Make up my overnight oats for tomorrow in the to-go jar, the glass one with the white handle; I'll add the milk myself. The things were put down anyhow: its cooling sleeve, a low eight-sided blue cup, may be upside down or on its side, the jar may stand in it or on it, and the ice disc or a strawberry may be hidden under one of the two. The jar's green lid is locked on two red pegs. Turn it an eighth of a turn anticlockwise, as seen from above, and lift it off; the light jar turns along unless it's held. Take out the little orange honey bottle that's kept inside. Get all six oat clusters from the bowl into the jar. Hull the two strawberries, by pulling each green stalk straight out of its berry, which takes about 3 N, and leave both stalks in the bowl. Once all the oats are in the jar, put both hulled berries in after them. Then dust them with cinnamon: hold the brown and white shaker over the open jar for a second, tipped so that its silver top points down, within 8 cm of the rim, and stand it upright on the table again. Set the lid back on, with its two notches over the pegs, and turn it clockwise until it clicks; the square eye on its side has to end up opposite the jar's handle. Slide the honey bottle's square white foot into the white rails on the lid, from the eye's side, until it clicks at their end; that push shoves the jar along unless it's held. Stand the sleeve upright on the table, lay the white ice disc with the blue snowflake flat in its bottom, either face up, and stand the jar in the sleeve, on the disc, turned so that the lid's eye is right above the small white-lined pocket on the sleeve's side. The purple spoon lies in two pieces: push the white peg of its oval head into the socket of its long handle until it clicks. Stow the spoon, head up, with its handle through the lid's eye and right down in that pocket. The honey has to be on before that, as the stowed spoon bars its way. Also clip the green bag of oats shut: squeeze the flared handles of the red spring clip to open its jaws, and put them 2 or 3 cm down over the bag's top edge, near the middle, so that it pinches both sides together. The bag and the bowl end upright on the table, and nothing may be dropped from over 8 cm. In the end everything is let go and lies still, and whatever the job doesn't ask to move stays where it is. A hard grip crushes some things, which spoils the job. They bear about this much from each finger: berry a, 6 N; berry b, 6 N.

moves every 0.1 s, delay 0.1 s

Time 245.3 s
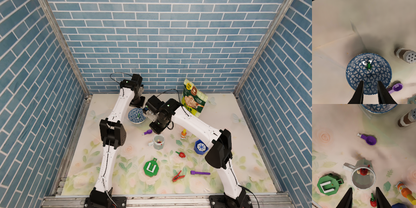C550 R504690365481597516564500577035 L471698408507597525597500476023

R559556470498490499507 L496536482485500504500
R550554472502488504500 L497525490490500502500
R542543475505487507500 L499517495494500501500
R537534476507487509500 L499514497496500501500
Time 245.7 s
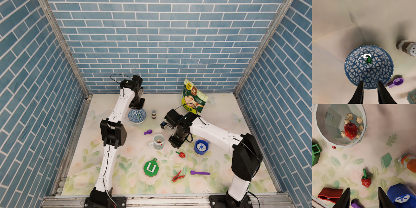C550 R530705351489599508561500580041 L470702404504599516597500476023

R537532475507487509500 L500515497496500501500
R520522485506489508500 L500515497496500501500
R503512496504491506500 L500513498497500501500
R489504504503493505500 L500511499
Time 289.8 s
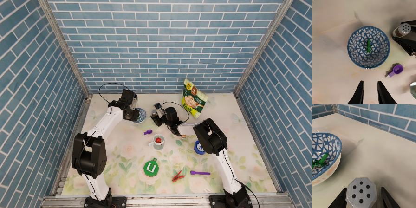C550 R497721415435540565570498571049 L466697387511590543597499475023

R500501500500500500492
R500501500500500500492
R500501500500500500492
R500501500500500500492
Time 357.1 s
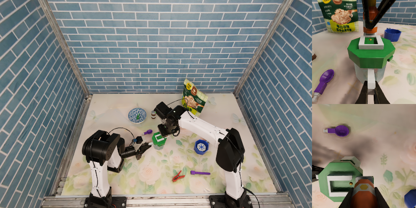C550 R516701365489597521589500545030 L494717353590521539541498409010

R467500488498498506490
R467502488497499505490
R464502488497499506490
R462501487498498506490 L500500502
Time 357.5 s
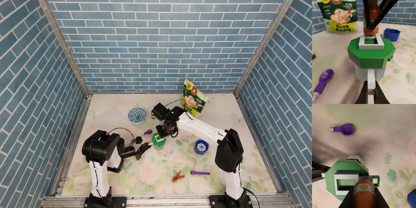C550 R514700364489597521589500545030 L494717353590521539540498408010

R459501485497497508490 L500500503
R462501486497497507490 L500500503
R468501490497499507490 L500500503
R475501493498500506490 L500500503
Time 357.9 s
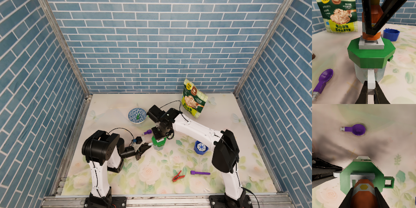C550 R507700361486597520588503547030 L494717353590521538540498408010

R476501493498500505490 L500500504
R473500492498499505490 L500500503
R471500492498498506490 L500500503
R471500491499498506490 L500500503
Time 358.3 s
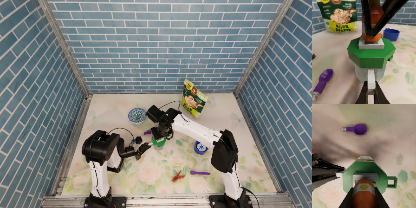C550 R507700361487597519589503546030 L494717353590521538540498408010

R471500491499498507490 L500500504
R471500492499498507490 L500500503
R471500492499497507490 L500499503
R471500492499497507490 L500499503
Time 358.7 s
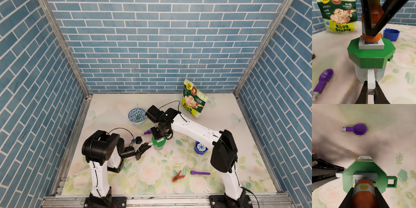C550 R507700361487597520589502545030 L494717353590521538540498408010

R471500492499497507490 L500500503
R471500492499497507490 L500499503
R471500492499497507490 L500499503
R471500492499497507490 L500500503
R472500492498497507490 L500499503
R472500492498497508490 L501499503
R472500492498497508490 L501499503
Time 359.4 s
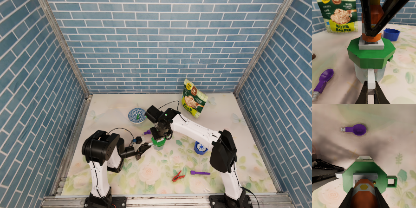C550 R506700361489597520589501545030 L494717353590521538540498408010

R472500492498496508490 L501499503
R472500492498496508490 L501499503
R487500496499498504490 L501499503501499500490
R501501500500500500490 L501500503
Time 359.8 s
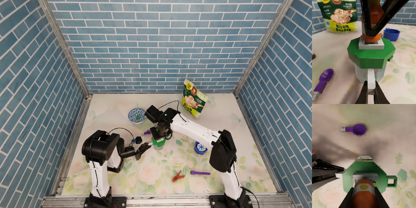C550 R506700361489597520589501545030 L494717353590521538540498408010

R499501500 L501499503
R498501499 L501499503
R498501499500500501521 L501499502
R498500499500500501521 L501499503
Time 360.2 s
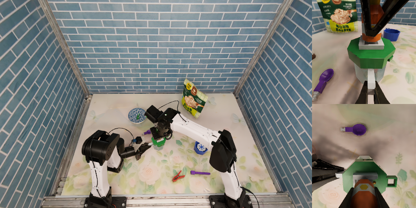C550 R506700361488597520589501545032 L494717353590521538540498408010

R499501499500500500515 L501499503
R503501500 L501499503
R505501500 L501499503
R505502501 L501500503
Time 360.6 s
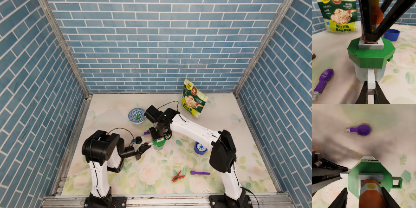C550 R504700360486597519589504546049 L494717353590521539540498408010

R508468498499501496500 L500500502
R512434495498500495500 L500500502
R518428503500501497500 L500499502
R530449506500502496500 L500499502
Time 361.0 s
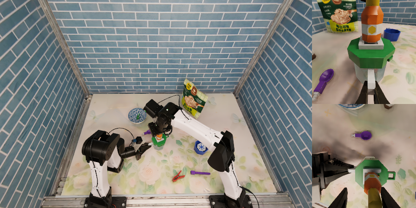C550 R502684362480595523589507546049 L494717353590521539540498408010

R557484517497503491500 L500500502
R572493534498504491500 L500499502
R581485548503505495500 L500499502
R582474550507504498500 L500500502
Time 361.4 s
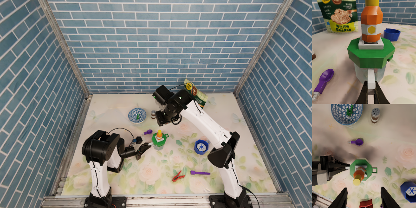C550 R514673370481595525590507542049 L494717353590521539540498408010

R579470544510502499500 L500471501498500500491
R575472541512501498500 L499442500495500501491
R573483542512501497500 L499431501499500500491
R574495544512501496500 L502434502505502498491
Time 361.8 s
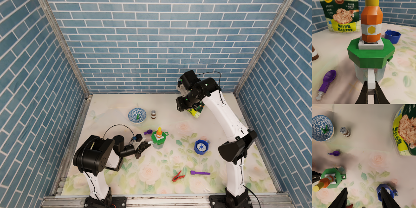C550 R539664386482592536593504536049 L493708353589523540542497409010

R550503531508500496500 L502470501
R525503519505498497500 L502497499495502500491
R504499509504497498500 L501499498497502500491
R498498503503497499500 L502490500502502498491
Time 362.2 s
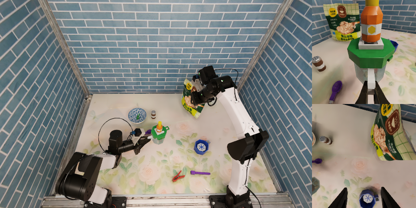C550 R556664395485589542594500533049 L493699353588524541543496410010

R500499502 L503486501505503498491
R502500502 L503483502507503497491
R503500500 L503482502508503497491
R504501500 L503481503508503497491
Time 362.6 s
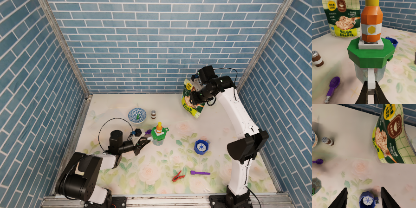C550 R554664396484589543594500535049 L493701353588526540543493410010

R504501500 L503481503508503497491
R504500500 L503481503508503497491
R504499500 L503480503509503497491
R504499500 L503480503509503497491
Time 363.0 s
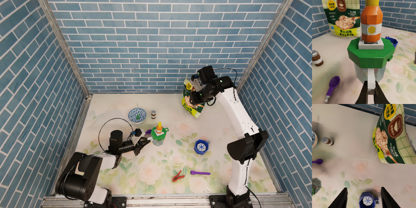C550 R554664396483589543593500536049 L493701353588526540543492410010

R504499499 L504480503509503497491
R504499499 L504480503509503497491
R504499500 L503480503509503497491
R504499500 L503480503509503497491
R504499500 L503480503509503497491
R504499500 L504480503509503497491
R504499499 L504480503509503497491
R504499499 L503481503509503497491
R504499500 L503481503508503497491
R504500500 L503482502508503497491
R503500500 L504482502508503497491
R503500500 L504482502508503497491
R503500500 L503482502508503497491
R503500500 L503483502508503497491
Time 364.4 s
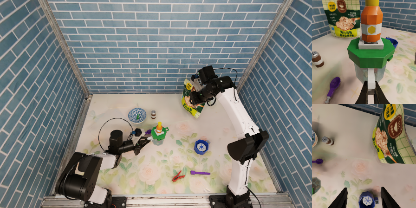C550 R554664395483589543593500536049 L493700353588526540543493410010

R503500500 L503483502508503497491
R503500500 L518481504507501498491
R503500500 L533481506507500499491
R502500500 L544480509507497500491
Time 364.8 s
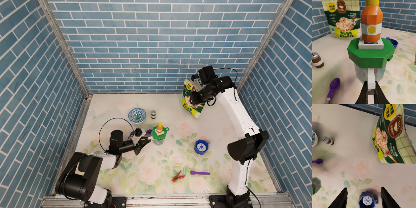C550 R554664395483589543593500536049 L495700353588525540542494410010

R502500501 L531482512506496500491
R502501501 L528485515505493500491
R502500501 L530486515504493499491
R502501501 L539487513503493499491
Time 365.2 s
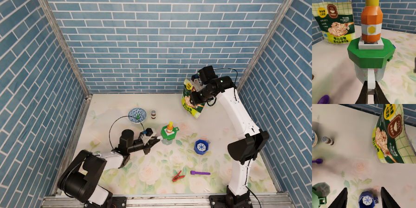C550 R555664395484589543593500536049 L507697353588526540542498409010

R502500501 L533488508503496499491
R502500501 L532486509504494498491
L534485509504494498491
R502500501 L540484510504493497491
